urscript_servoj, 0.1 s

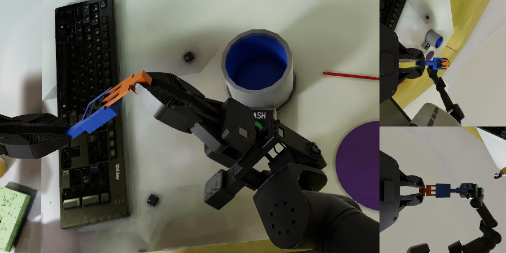R joints -9 -36 57 -84 88 33 -65, 375 -56 288, 42 69 59, -83 4 55, 16. L joints -12 47 -27 -95 50 26 -72, 343 87 232, -11 -99 -10, -83 3 56, 15. Camera 117 -222 849, 31 18 -93, -9 -97 -22
servoj([-0.1601, -0.6341, 0.9969, -1.4591, 1.5392, 0.5760, -1.1318]) # right
rq_move(211) # right
servoj([-0.2109, 0.8235, -0.4646, -1.6552, 0.8684, 0.4598, -1.2509]) # left
rq_move(214) # left

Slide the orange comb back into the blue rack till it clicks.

servoj([-0.1588, -0.5929, 1.0126, -1.4323, 1.5604, 0.5910, -1.1237]) # right
rq_move(255) # right
rq_move(255) # left
